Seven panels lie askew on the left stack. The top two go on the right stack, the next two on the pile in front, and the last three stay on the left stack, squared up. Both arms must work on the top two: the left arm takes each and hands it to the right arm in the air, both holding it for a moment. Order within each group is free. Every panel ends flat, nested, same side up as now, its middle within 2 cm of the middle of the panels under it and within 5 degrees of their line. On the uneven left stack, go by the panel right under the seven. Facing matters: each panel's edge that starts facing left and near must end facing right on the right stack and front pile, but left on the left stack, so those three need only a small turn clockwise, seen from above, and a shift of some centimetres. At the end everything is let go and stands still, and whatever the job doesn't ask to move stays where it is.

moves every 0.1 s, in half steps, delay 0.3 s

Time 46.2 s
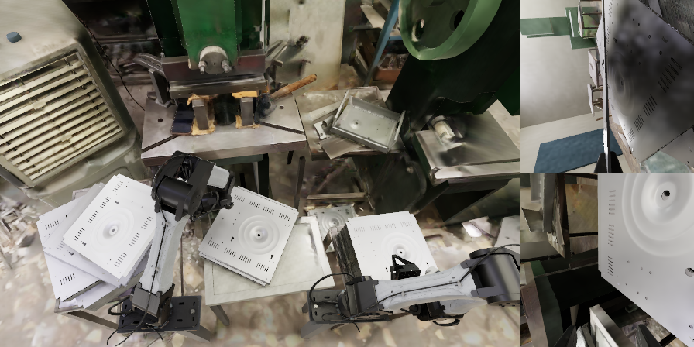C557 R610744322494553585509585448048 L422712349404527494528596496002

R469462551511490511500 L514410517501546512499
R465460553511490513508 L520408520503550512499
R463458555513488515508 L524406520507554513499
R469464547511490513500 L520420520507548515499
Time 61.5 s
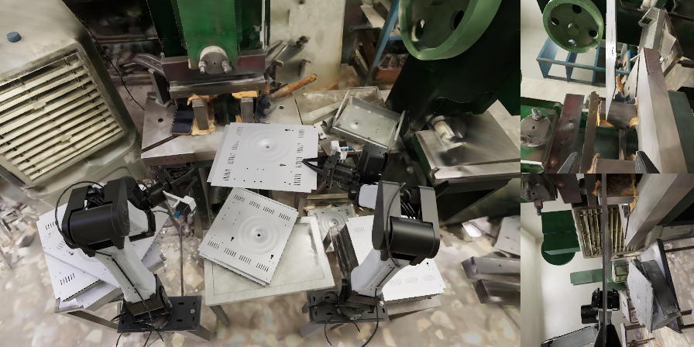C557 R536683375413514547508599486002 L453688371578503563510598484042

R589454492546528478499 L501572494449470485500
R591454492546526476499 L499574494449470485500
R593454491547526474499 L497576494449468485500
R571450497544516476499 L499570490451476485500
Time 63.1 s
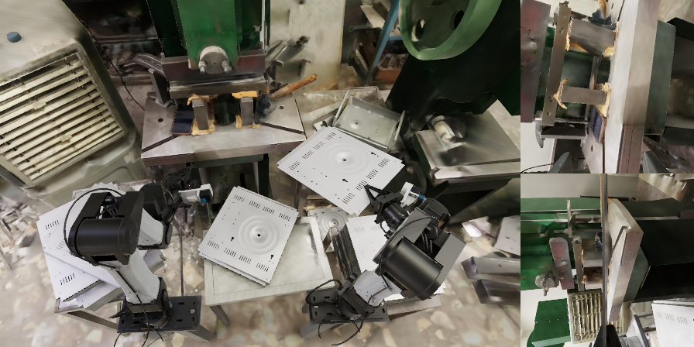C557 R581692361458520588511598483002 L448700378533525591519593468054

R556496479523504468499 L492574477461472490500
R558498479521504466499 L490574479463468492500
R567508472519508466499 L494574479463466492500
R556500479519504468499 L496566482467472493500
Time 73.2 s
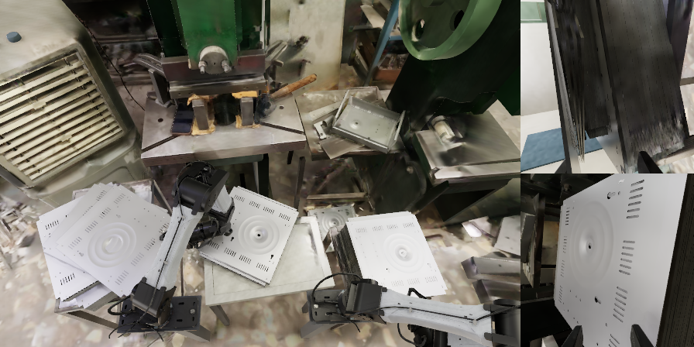C557 R625756301520554582522579443037 L420741335405529486530596500045

R510490503495494491500 L502448498489502507500
R508492503495494491500 L502456498489502505500
R508494501495496493500 L502460498489502505500
R506494501497496494500 L502460498489502505500
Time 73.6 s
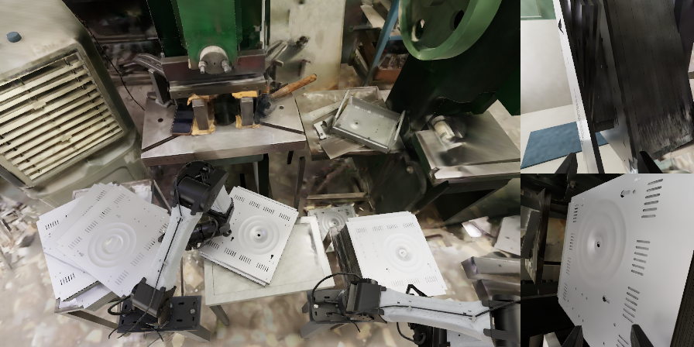C557 R625755301520553582524579443037 L420739334405529486530595499045

R508494501497496494500 L502462498489502505500
R506494501497496494500 L502462498489502507500
R504496500494496495500 L502462496489502507500
R504496500494496495500 L502462496489502507500
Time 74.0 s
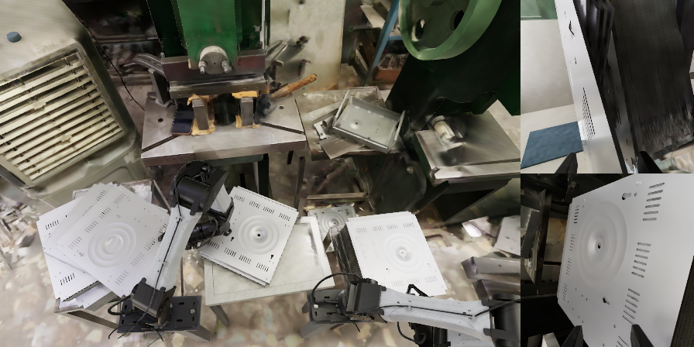C557 R625754301520553582525578443037 L420739334406530486530595500045

R506496501494496495500 L502462496489502507500
R506496501494496495500 L502462496487502507500
R506496501494496495500 L500462496487502507500
R506496501494496495500 L500464498489502505500
R506496501494496495500 L500466498489502505500
R506496501494496495500 L500468498489502505500
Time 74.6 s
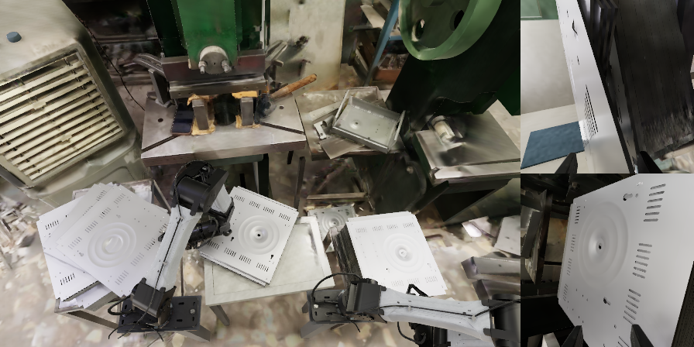C557 R625754301521553582526578443037 L420739334405529486529596499045

R506496499494496495500 L498470496489502505500
L498470496489502505500
R498504498 L498470496489502505500
R496506498 L498470496489502505500
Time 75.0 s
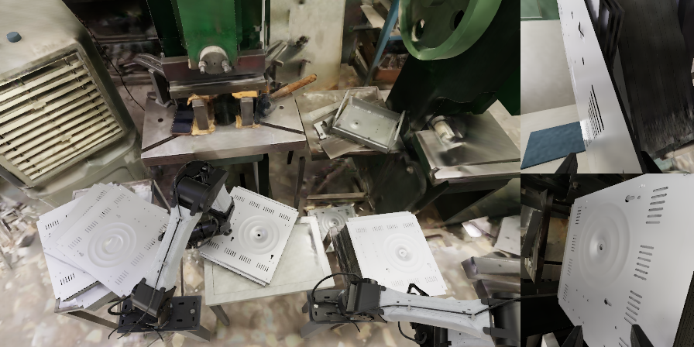C557 R626753302520553582528578443037 L420738334405529486530596500045

R496506498 L500470496489502505500
R496506498 L500472496489502505500
R496506498 L498480496489500505500
R496506498 L498484496491500505500
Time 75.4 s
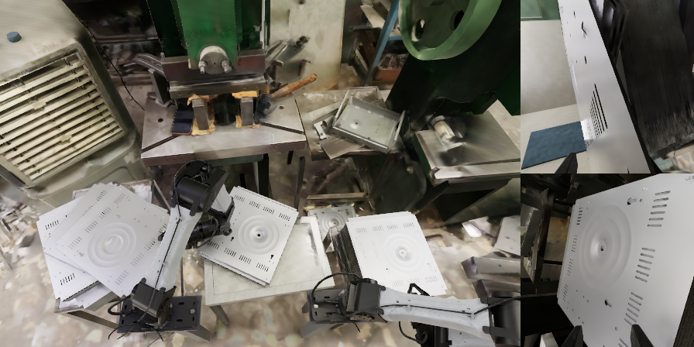C557 R626753302521553582529577443037 L420737334405529486529596499045

R496506498 L498486496494500503500
R496504498 L498488498494500503500
R498504500 L498490498494500503500
L498490498494500503500
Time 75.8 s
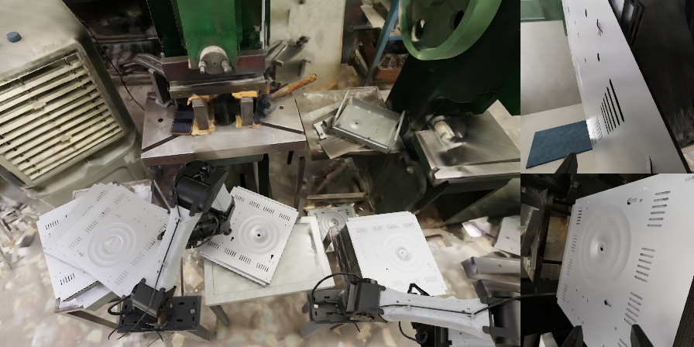C557 R626753302521553582529577443037 L420736334405528486529596497045

L498490498494500503500
L498490498496500504500
R497498508500498498500 L497492506
R497494514502494496500 L497496512498502500500
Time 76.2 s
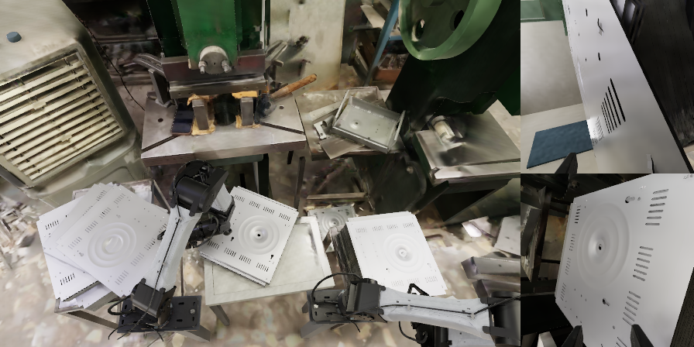C557 R626754301520554582529576442037 L420736334405528486528596497045

R495486534503488486500 L497500530504502498500
R496476548504480474500 L496504544506504497500
R494464564507474465505 L493498552511504495495
R497454570512470457505 L491490549508506497495
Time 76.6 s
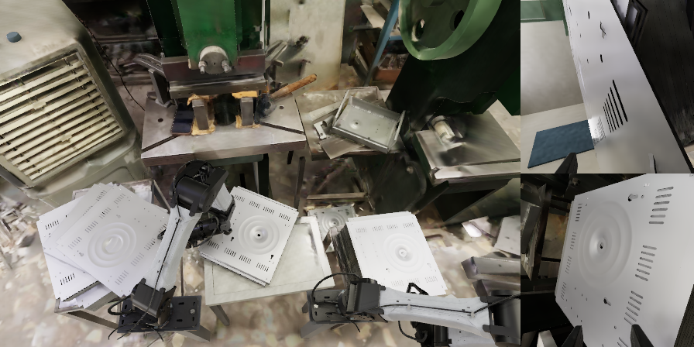C557 R625754303519554582530576443037 L421735335405528486528596497045

R499450572514468453506 L493466531506506499487
R499448572517468451500 L496444522504508500489
R495446572519468452505 L496424502500508504482
R495446570521468452500 L492410481495508508487
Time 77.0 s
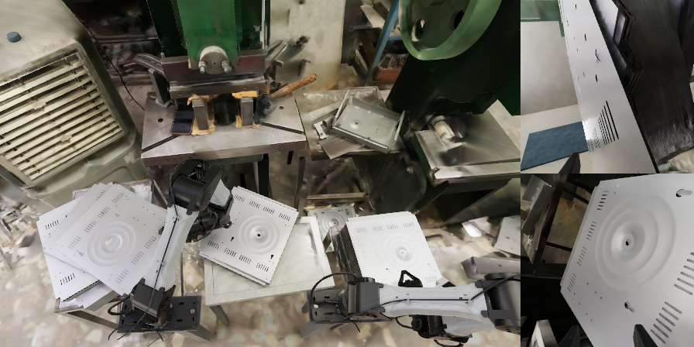C557 R621750314511551585550571451043 L420735340406531487531595500037

R501456550518478461500 L492430479491506507492
R502458544517480465500 L492424477489510511481
R500458546515478465500 L496418480491514511481
R498458546515478467500 L496418480491516511492
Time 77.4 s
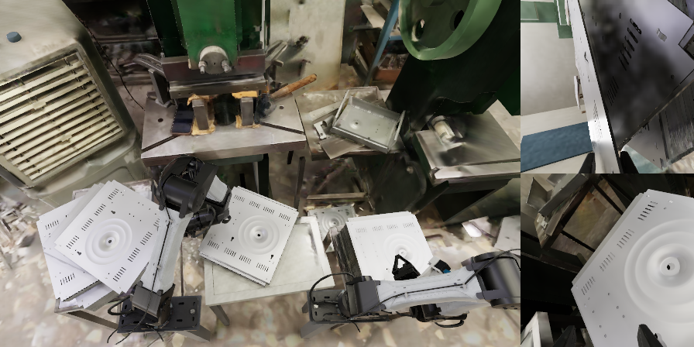C557 R617745325505544589570562465048 L419725339406532488532595502019

R493456550517476465505 L509428493502518504500
R491458549517476465505 L514424497504522502500
R492458547517478467500 L512418497497528506500
R489454555517474463500 L517410510499536506500
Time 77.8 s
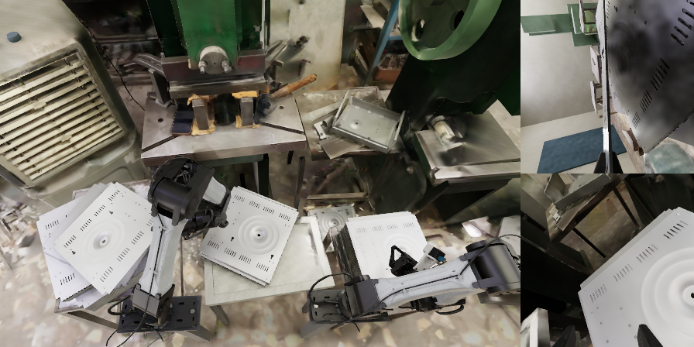C557 R616741330501541591580555475049 L418714336404526493527596494002

R486448561520472460500 L517400516495546508499
R492456547517478467500 L508418517491540513499
R487454551519476466506 L512414527491548515499
R485452555521474464506 L515414538493554515499
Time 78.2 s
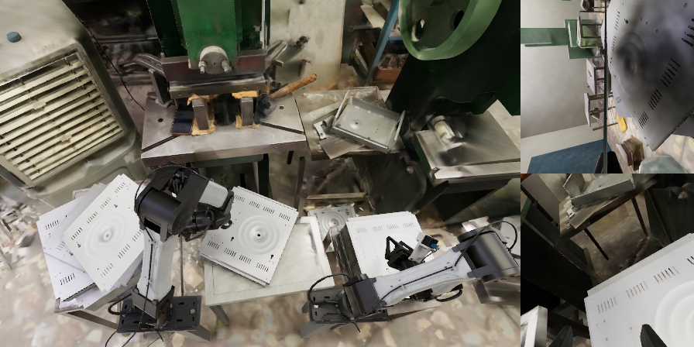C557 R613738338494537593589543488052 L422705335405531505531595498002

R476446566522468460505 L521404538497562516499
R469442571524466456500 L528394545507566515499
R471442570526468454500 L532394545510566519499
R470444567528468454500 L534396541512564521499
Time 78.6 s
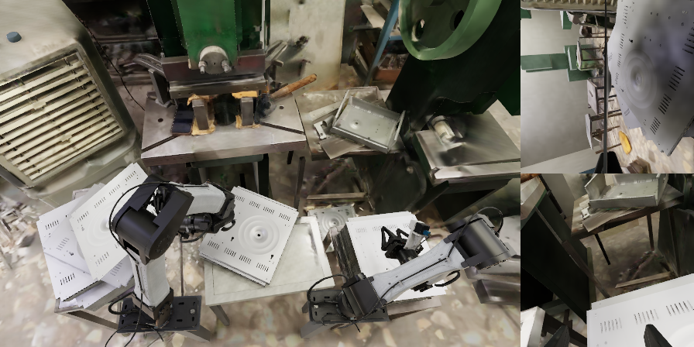C557 R609733348485533593596527505058 L425694336410535524534594492002

R468444567528468454506 L539398536514560521499
R467442569531468453506 L541398532516556520499
R467440569533468451500 L545402530518554518499
R466442567535468453500 L546406528519550514499
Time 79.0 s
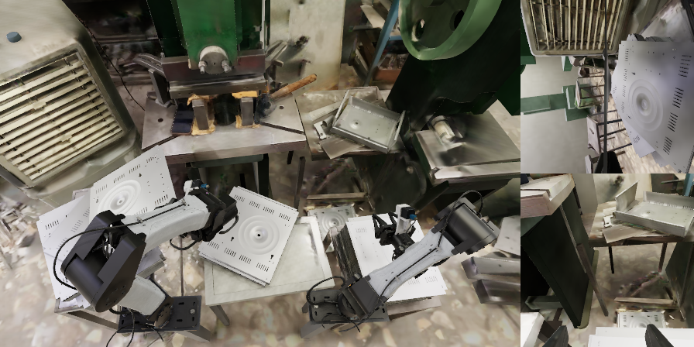C557 R602727358474528592597508525062 L431682339422538550536592485002

R464444563534470455500 L546412528519548510499
R462444563536470455500 L548418529520546504499
R458444560536470455500 L552430529516548496499
R458444558538468457500 L557436531515548489499
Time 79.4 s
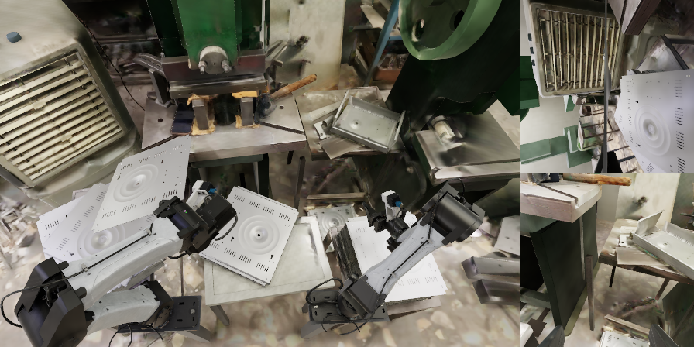C557 R596722367464523590591487539064 L437674340438539568533592477002

R457444556540468458500 L563440538517550486499
R457446554540468460500 L566442542520552482499
R451448550542468462500 L566442548522554480499
R451450548542466464500 L565434552526554476499
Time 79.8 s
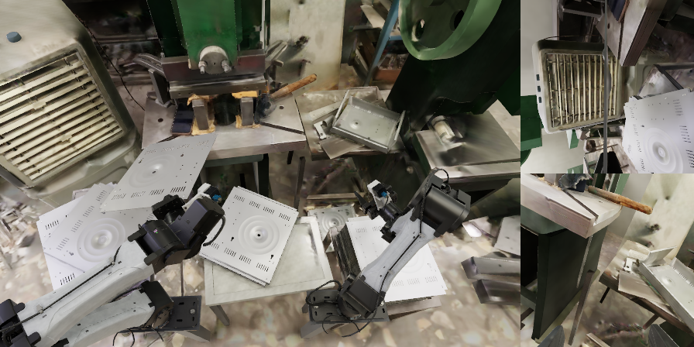C557 R587715378452518586577462551064 L443668341462541583528590467002

R450452543542466464500 L569426559532556477499
R450454543541466466500 L577420561538560475499
R448460539539466468500 L578414566544562476499
R448462537539466470500 L580406568550564477499
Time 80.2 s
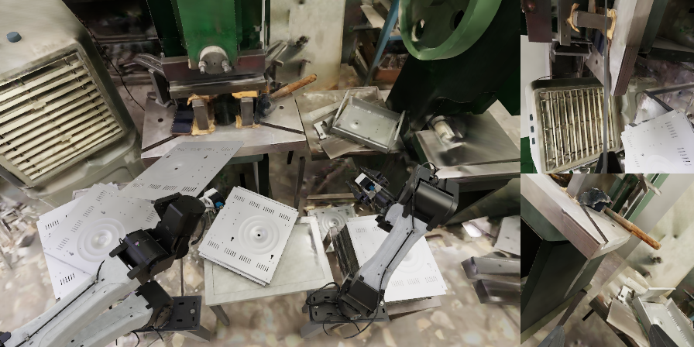C557 R580710385442513580562443554064 L448670344482546587523588458002

R449466533539466472500 L578398572556566477499
R449468531539466473500 L577392574560570480499
R466480519528476481500 L566384562560554480499
R464484519528476483500 L563384560562558482499
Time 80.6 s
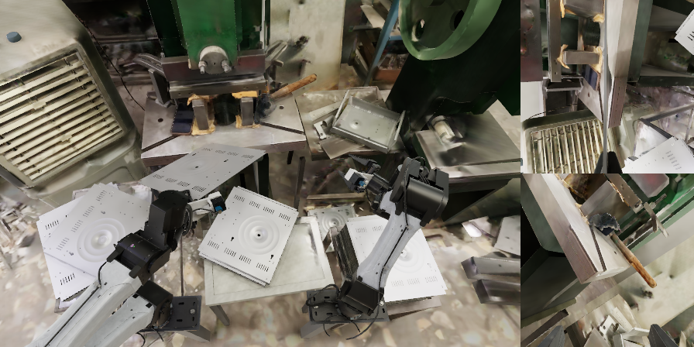C557 R571703393429509570539422549064 L454675350509548587515586451002

R462486519528474483500 L558386562566560484499
R453480526534470481500 L552400565566568484499
R447482527536468481500 L544410564566570486499
R452492520532470485500 L543412556568576486499
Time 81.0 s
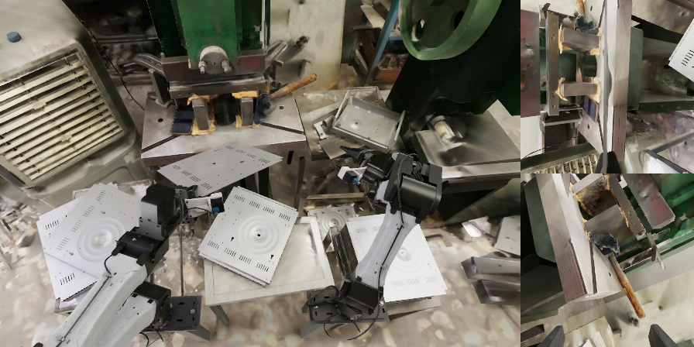C557 R565700397422507562526413541064 L458678355527546585510586450002

R458498516529472487500 L543410552572582487499
R469504509523478490500 L538414546574584487499
R475504508519482492500 L532416541575584489499
R486508503511488495500 L524414542577584489499
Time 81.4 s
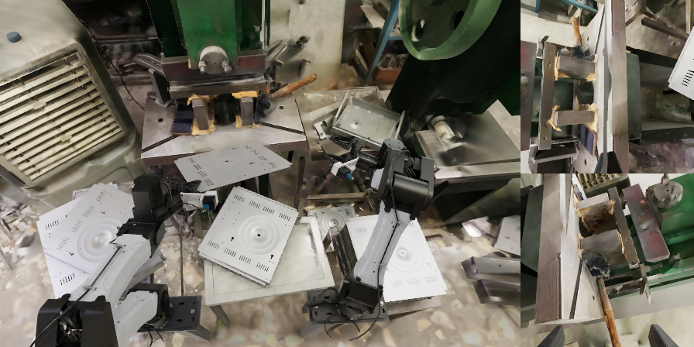C557 R557694402414504551511404526064 L458685362548541577507586450002

R492512503504490498500 L518414544581582490499
R498514502 L517410530575566493499
R500512502 L512426517569560492499
R500512502 L509440507561556492499
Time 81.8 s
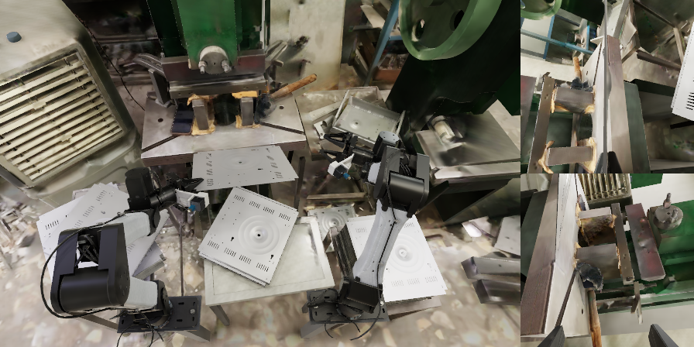C557 R553693403410504544504401516064 L459690370574528561503590456002

R500512502 L505452509555550493499
R500512502 L499460506549542495499
R500512502 L500460500547536496499
R500512502 L500462500543534496499
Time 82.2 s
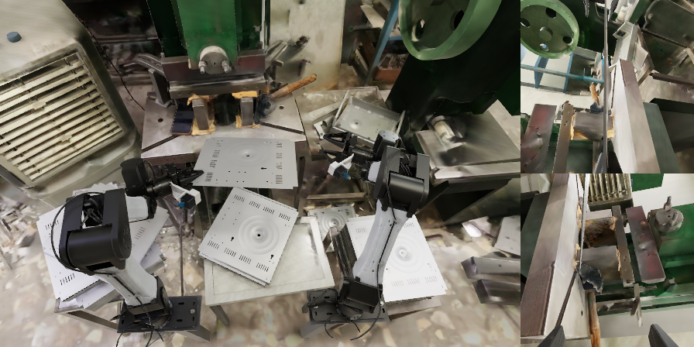C557 R553693403410504543504401516064 L459690374585516550501595468002

R500512502 L500464498538530498499
R500512502 L498466500536526499499
R500510502 L498468502534522499499
L496476504530520499499
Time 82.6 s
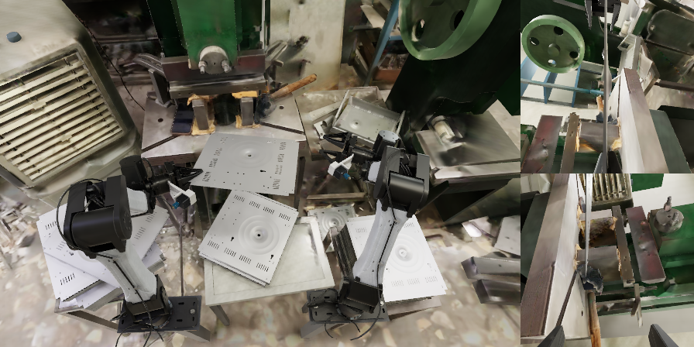C557 R553693403410504543504401516064 L459690374589511544501596474002

L496478504526518498499
R500496502 L498472502526516498499
L498466500528516499499
L500466498528518499499
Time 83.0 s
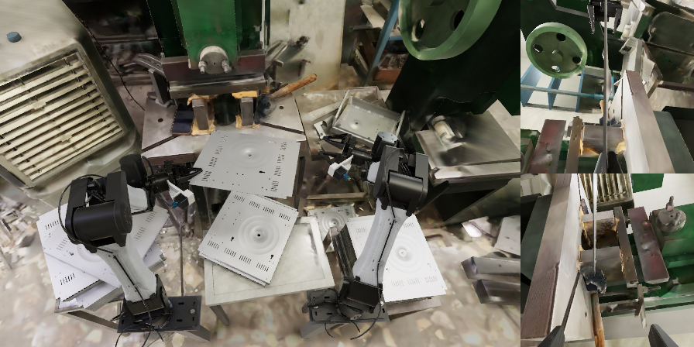C557 R553695403409504542504402517064 L458691376590510542500597477002

L500468496524518498499
L501468494524516498499
L501468494524516498499
L501468494522516500499
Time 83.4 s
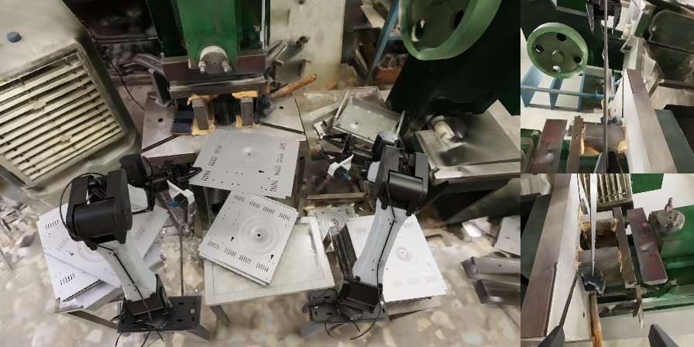C557 R553694403409503542504401516064 L458691376590509542500598479002

L501472494520516500499
L501472494520516498499
L500466496524516498499
L500464496524516498499
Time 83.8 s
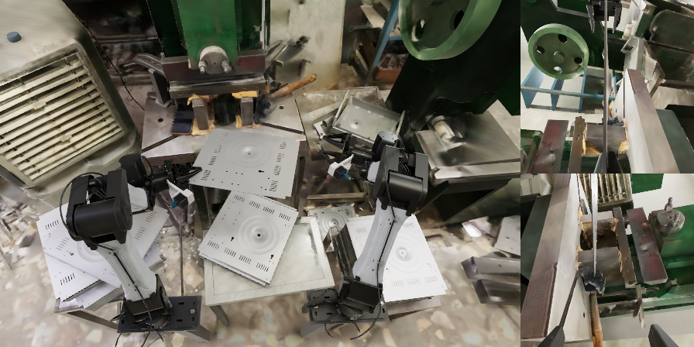C557 R553694403409503542504402517064 L458692376591509541500598479002

L501466494522516498499
L501468494522516498499
L501468494522516498499
L501468494522516498499
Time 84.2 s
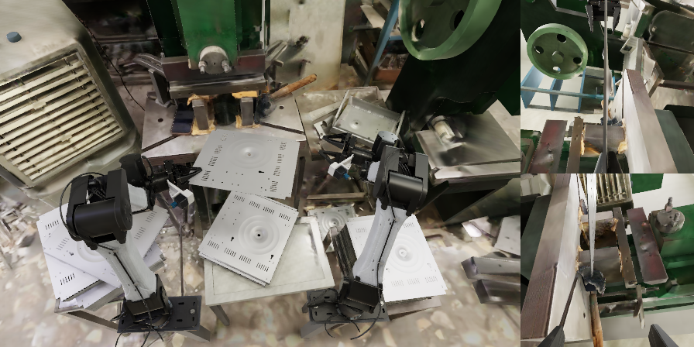C557 R553694403409503542504402517064 L458691376591509542500598479002

L501468494522516498499
L501468494522516498499
L501468494522516498499
L501470494520514498499
L503476494516512500499
L505484492512510499499
L505490494508508499499
L502492496508506501499
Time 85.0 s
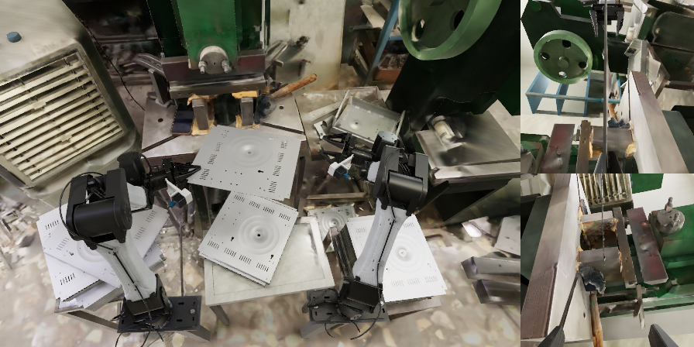C557 R553694403409503542504402517064 L457689376592506539500599485002

L502494496506504501499
L502494496
L502494496
L502496496
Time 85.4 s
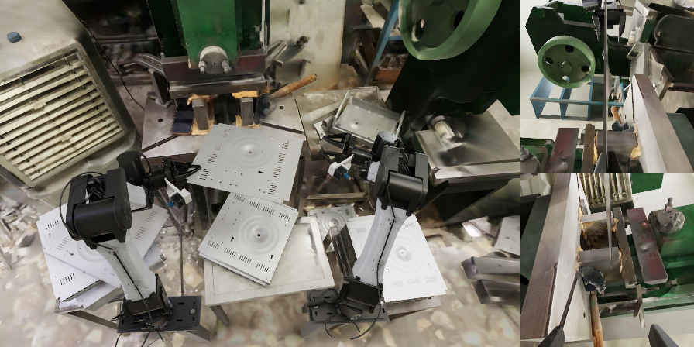C557 R553694403409503542504402517064 L458688376593505537500599487002

R494498501502498500500 L502494496
R488496501 L502494496
R466492503504488500500 L502494496
R447488503504482500500 L502494496
R426486497504476500500 L502494496
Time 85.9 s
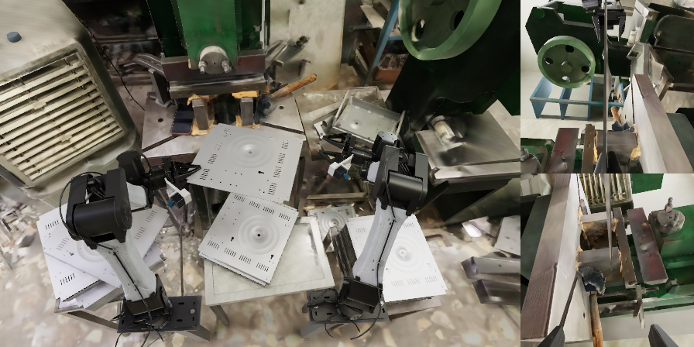C557 R552694403409503541504401517064 L458688376593505537500599487002

R421490491502474502500 L502494496
R439496486500480502500 L502496498
R453498486500484502486 L502496498
R463498486500488502486
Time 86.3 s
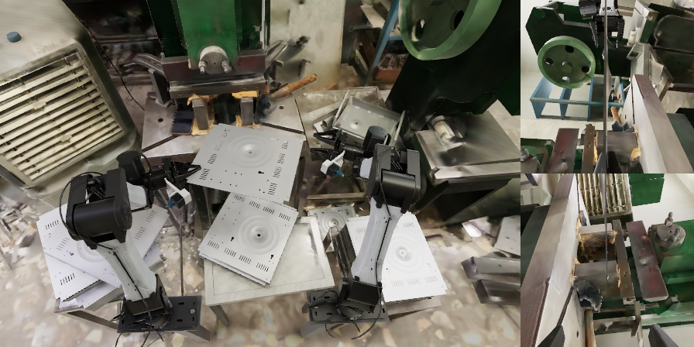C557 R541692404405502531502401514064 L458688376593505537500599487002

R465498487500488502492
R467498489500490502500
R473500489498490502485
R481498490498492500485
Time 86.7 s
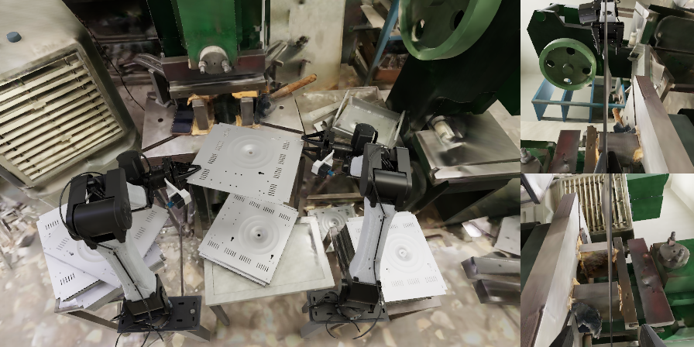C557 R534692403403502525502401514051 L458687376593505536500599489002

R483498490498494500492
R483496490500494500500
R485494491502494500500
R487492493
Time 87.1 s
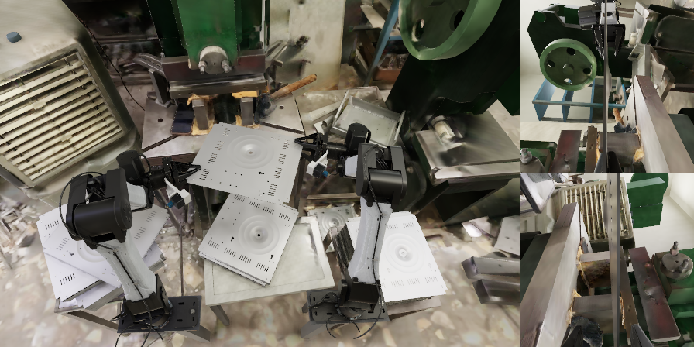C557 R529693402402502521502401515037 L458687376593504536499599489002

R489492493
R493492493
R496494496
R498494496500498500464
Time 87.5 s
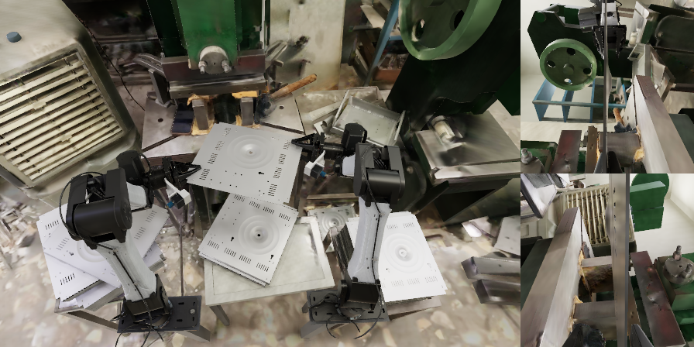C557 R527693401402502519501401515037 L458687376593504536499599489002

R500496496500498500464
R500496496500498500485
R500496496
R500496496
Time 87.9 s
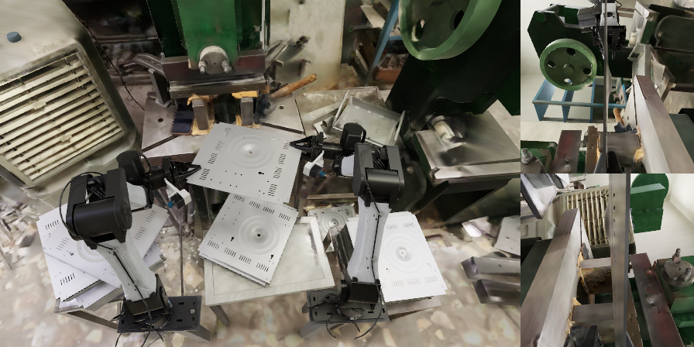C557 R526693401402502518501401514002 L458687375593505536500599489002

R500496496
R500496496
R501496494
R501496494
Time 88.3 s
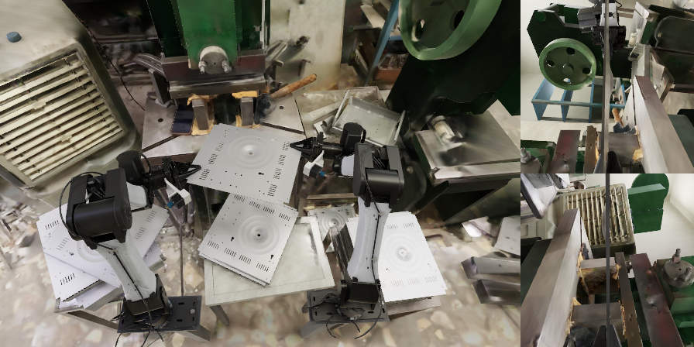C557 R526693401402502518501401514002 L458687375593505536500599488002

R500494496
R500494496
R500494496
R501494494
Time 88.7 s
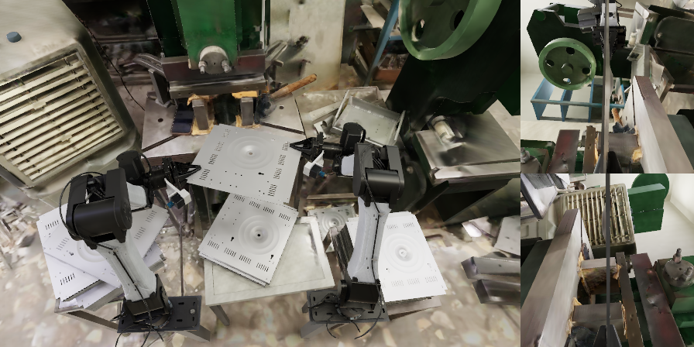C557 R526693401402502518501401515002 L458687375593505536500599488002

R501494494
R500494496
R501494494
R500494496
R500494496
R500496496
R500496496
R500496496
R501496494
R500496496
R500496496
R501496494
R500496496
R500498496
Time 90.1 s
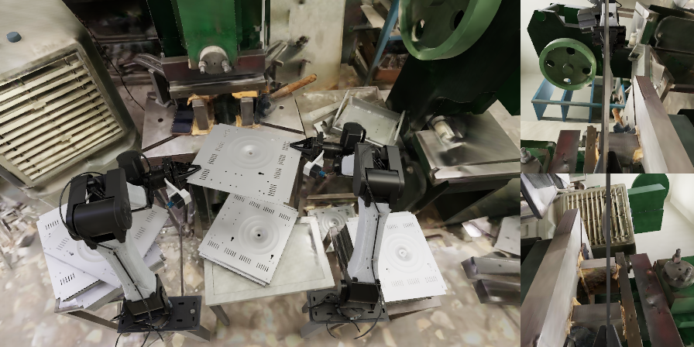C557 R526692401402502518501401514002 L458687375593504536500599489002

R500498496
R500498496
R500498496
R500498496
R500498496
R500498496
R500498496
R500498496
R509484515506508499499 L503516494482500494540
R515468534514518495499 L505532486467500491540
R515462532516516496499 L503542488459496488529
R513454529516512498499 L499552492453492490500
R522452524514510499499 L484550497453486490500
R532450521512512499499 L472550497455484490500
R540460506510516499499 L456548500455476490500
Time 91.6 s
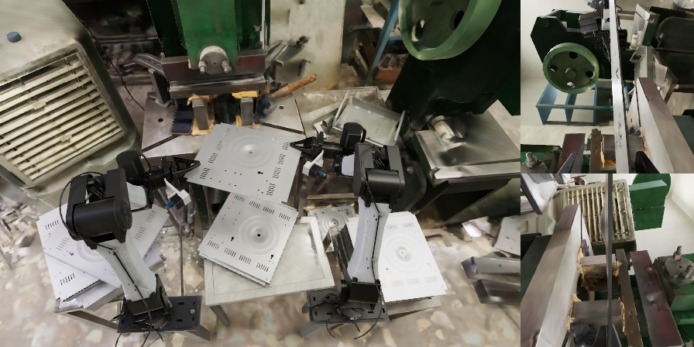C557 R527693402402503521500401513002 L458686375594503534499600492043

R545470488508518497499 L445544503455468490500
R532486461504518496499 L460540498453464492500
R517498447505518494499 L476532498450462493500
R507502448507516495499 L488524499450462495500
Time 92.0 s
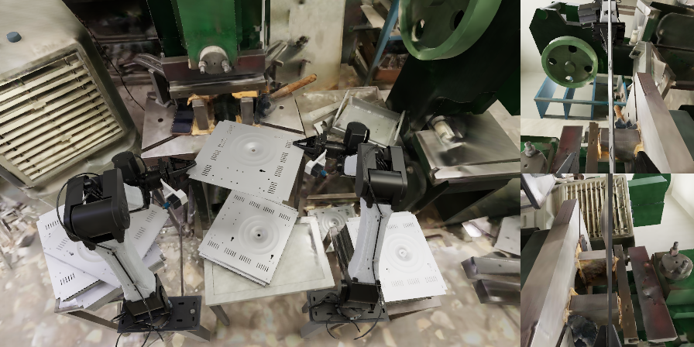C557 R531692401403503525501401513002 L453687375592504540501599488043

R503502448509514493499 L492526499448460495500
R501500450513514491499 L496536496442456495500
R496508439515514489499 L498532496444456495500
R498504462519510490499 L498530500454464496500
